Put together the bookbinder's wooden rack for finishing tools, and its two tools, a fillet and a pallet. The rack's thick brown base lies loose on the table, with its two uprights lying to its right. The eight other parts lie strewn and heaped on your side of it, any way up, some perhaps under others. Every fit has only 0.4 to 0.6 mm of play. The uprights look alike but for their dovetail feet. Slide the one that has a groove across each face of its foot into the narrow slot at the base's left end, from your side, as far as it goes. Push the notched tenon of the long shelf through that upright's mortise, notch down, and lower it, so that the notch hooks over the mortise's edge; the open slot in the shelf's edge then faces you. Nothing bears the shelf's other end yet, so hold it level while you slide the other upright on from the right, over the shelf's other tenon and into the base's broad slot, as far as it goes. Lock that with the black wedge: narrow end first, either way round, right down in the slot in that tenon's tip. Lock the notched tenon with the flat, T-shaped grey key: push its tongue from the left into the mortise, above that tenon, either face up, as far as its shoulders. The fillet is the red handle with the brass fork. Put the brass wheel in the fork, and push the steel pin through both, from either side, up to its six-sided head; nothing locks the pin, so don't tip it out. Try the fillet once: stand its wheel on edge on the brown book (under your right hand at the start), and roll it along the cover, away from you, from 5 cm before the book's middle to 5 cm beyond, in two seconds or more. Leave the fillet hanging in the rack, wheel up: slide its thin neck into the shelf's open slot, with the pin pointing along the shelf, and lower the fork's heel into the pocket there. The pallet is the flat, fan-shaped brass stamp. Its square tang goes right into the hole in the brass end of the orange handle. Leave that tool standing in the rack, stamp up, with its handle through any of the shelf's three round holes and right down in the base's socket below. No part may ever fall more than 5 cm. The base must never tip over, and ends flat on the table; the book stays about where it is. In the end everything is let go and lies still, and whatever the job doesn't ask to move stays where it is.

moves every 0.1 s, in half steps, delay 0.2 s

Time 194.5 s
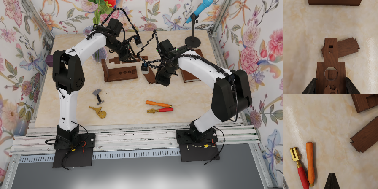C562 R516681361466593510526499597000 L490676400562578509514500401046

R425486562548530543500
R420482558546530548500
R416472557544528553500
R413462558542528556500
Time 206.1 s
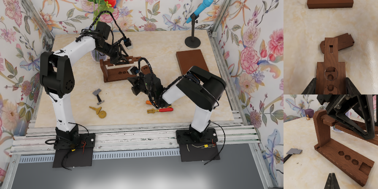C562 R480682372426528561564501577000 L480674396570571509511503401046

L478512505498496506500
L481512505498496506500
L481512505498496506500
L481512505498496506500
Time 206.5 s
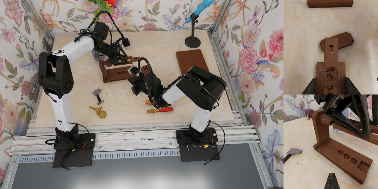C562 R480682372426528561564501577000 L479674396570571509511502401046

L482512506498496506500
L485510506501496506500
L488510505
L495508503
L499504502
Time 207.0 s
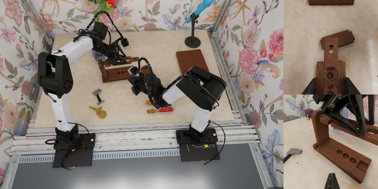C562 R480682372426528561564501577000 L477675396569572510512502401046

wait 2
L501504506499496502500
L501506511496492505500
L501506514496490505500
L503506513497492503500
L505504509
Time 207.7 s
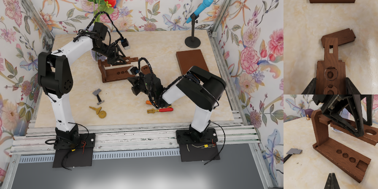C562 R480682372426528561564501577000 L477675397567573511514501401046

L506502508
L509500508
L508500506
L508500506
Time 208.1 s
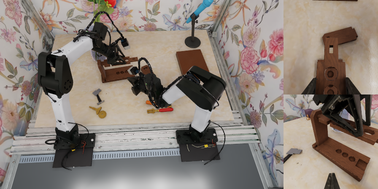C562 R480682372426528561564501577000 L476676397566574512516501401046

L509500505
L509500505
L509500505
L509500502
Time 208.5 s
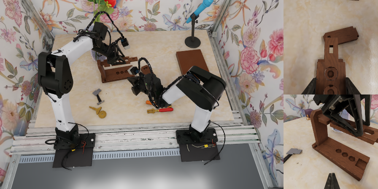C562 R480682372426528561564501577000 L476676398565575512518500402046

L509498502
L507498501
L507498501
L507498501
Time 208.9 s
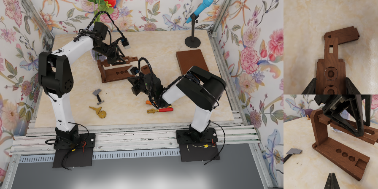C562 R480682372426528561564501577000 L476676398565575512518500402046

L507498501
L504498501
L504498501
L504498501
L504496501
L504498501
L502496501
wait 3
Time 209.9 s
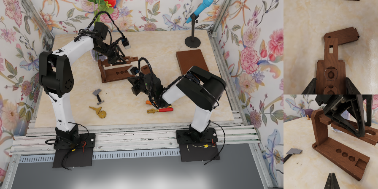C562 R480682372426528561564501577000 L477676398566574512517500402046

hold
L496498499
L490498497
L487498497
L487498497
L487498497
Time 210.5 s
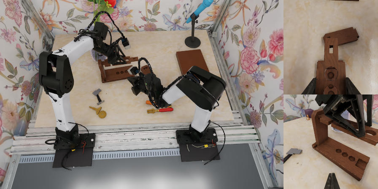C562 R480682372426528561564501577000 L477676398566574512517501401046

L488500495
L487500497
L490500497
L490498497
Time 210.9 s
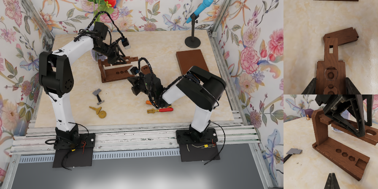C562 R480682372426528561564501577000 L477676398567574511516501401046

L491498498
L493496499
L493496499
L496496499
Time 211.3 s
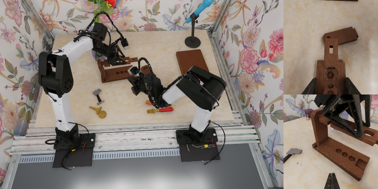C562 R480682372426528561564501577000 L476677398567573511516500401046

L496498499
L496498499
hold
hold
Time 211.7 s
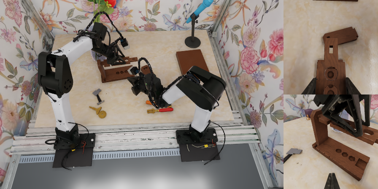C562 R480682372426528561564501577000 L476676398567573512516501401046

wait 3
L497500503500496500500
L498498506500494500500
L498498506500494500500
L499498504
hold
hold
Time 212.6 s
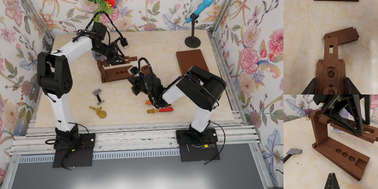C562 R480682372426528561564501577000 L476676398567573513517502401046

hold
hold
hold
hold
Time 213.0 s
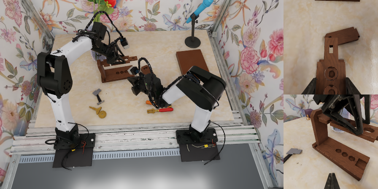C562 R480682372426528561564501577000 L476675398566574514518502402046

hold
hold
hold
L494502498
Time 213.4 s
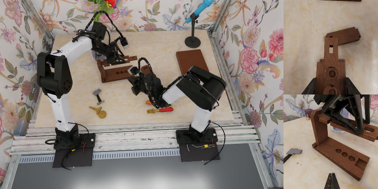C562 R480682372426528561564501577000 L475675399566574514519502402046

L488502495
L484502494
L480502493
L476504491
L478506489
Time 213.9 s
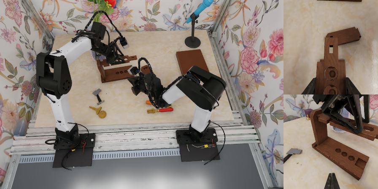C562 R480682372426528561564501577000 L474675399566573516520503402046

L484508492
L489508491
L494510492
L494508492
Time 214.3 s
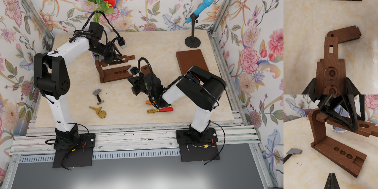C562 R480682372426528561564501577000 L472675398566573516520503402046

L494508492
L495508493
L495508493
L495508496
L495508496
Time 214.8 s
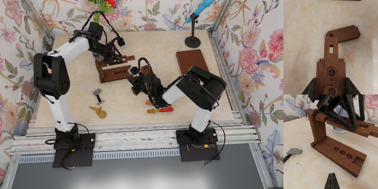C562 R480682372426528561564501577000 L472675398567573515519503402046

L498506499
L511502496
L518500497
L518498497
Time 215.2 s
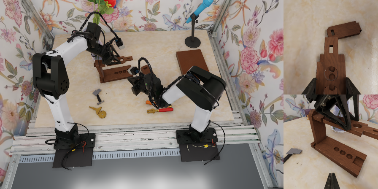C562 R480682372426528561564501577000 L469676398565575515521502402046

L514498499
L513498500
L510498501
L509498502
L506498502
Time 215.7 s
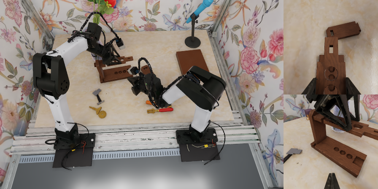C562 R480682372426528561564501577000 L470676398565575515520502402046

L506500502
L503500503
L503500503
hold
hold
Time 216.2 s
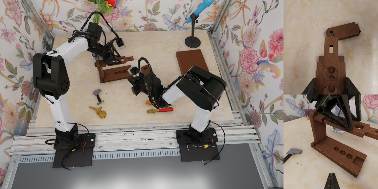C562 R480682372426528561564501577000 L471675398566574515520502402046

hold
hold
hold
hold
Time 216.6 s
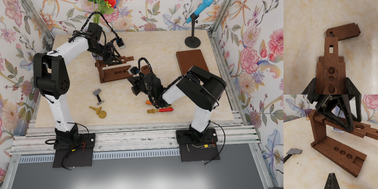C562 R480682372426528561564501577000 L471676398566574515520502402046

L500502500501500498490
L500506500
L500506500
L498508499
L497508497
L497508497
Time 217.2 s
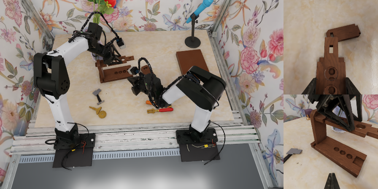C562 R480682372426528561564501577000 L471675398567573515520502402046

L497508497
L497506497
L497504497
L497504497
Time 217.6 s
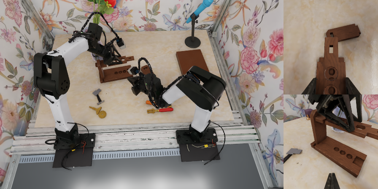C562 R480682372426528561564501577000 L471676398567573515520502402046

hold
hold
hold
hold
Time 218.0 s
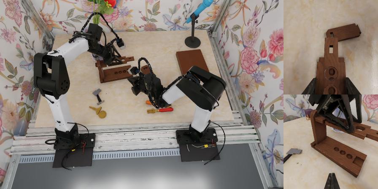C562 R480682372426528561564501577000 L471676398567573515520502402046

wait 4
R524504518494502495540
R547510537488506490540
R561514546485506487540
R564508545479508482537
R554508538472506477530
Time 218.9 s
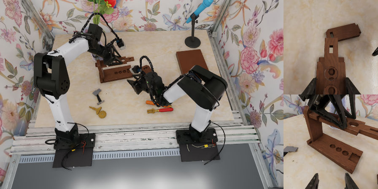C562 R486685377430533563567502574046 L471677398567573515519502402046

R546506533465508473512
R545512527462510471500
R544524516457510467500
R548530509454512464500
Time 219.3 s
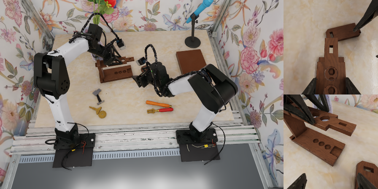C562 R494684385438547562572505569075 L471677398567573515519502402046

R549528507453512463500
R550524505453514463500
R546528502457514467500
R544536495460512469500
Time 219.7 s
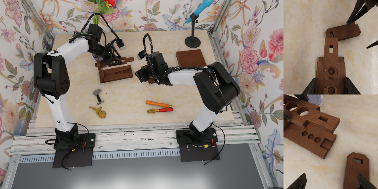C562 R498684390448566555577507564075 L471677398566573515519502402046

R543540489463512472500
R540532492468512476500
R535520498472512477500
R533514501474512478500
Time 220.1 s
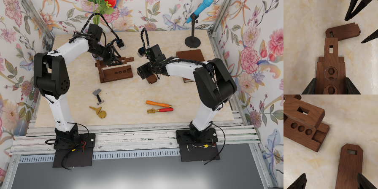C562 R501687391459579546580507560075 L471677398566573515519502402046

R531512500474514478500
R534512500473514480500
R534514497473514480500
R535516495473514480500
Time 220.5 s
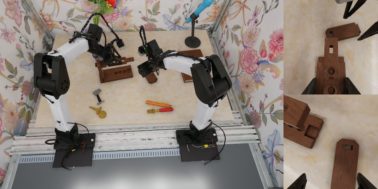C562 R503688392467586540583506556075 L471677398566573515519502402046

R535516495474514478500
R535514495474514478500
R532522496477512481500
R529528496480510483500
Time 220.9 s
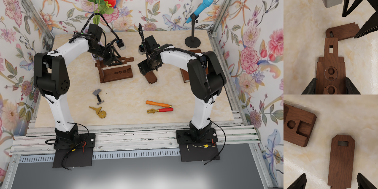C562 R505689394476591532586505551075 L471677398566573515519502402046

R526532493482508485500
R522528495485508487500
R520520498488508490500
R518516500489508491500
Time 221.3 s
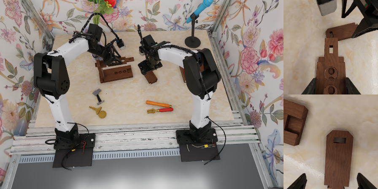C562 R507694394482595526587503549075 L471677398566573515519502402046

R519516503489508491500
R519518503489508491500
R518512500491506492500
R517508496492506494500
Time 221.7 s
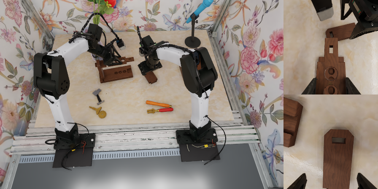C562 R507696395484596524588503548075 L471677398566573515519502402046

R515502497495504493500
R515500497495504493500
R514500496495504493500
R514500496495504496500
R513502497495504496500
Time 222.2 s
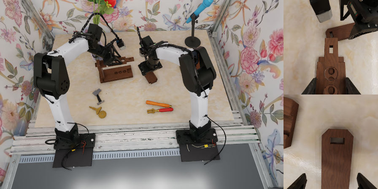C562 R508697395485596523588502547075 L471677398566573515519502402046

R510504498
R504502498
hold
hold
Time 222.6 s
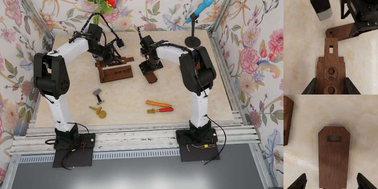C562 R509697395487597521589502545075 L471677398566573515519502402046

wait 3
R498514506
R498526509
R497530510502502501500
R497530510
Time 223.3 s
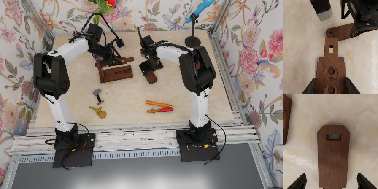C562 R509698395488597520589502545075 L471677398566573515519502402046

R497526510
R499528507
R502526504
R504526501
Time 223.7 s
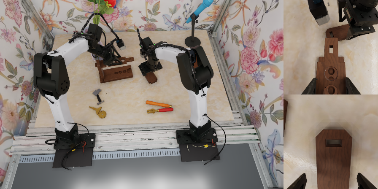C562 R508701396487597521589502545075 L471677398566573515519502402046

R504526501
R504530501
R503528500
R504522498
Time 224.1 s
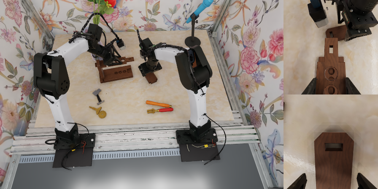C562 R508704397487597522589502545075 L471677398566573515519502402046

R505516497
R505512497
R505514497
R504510498
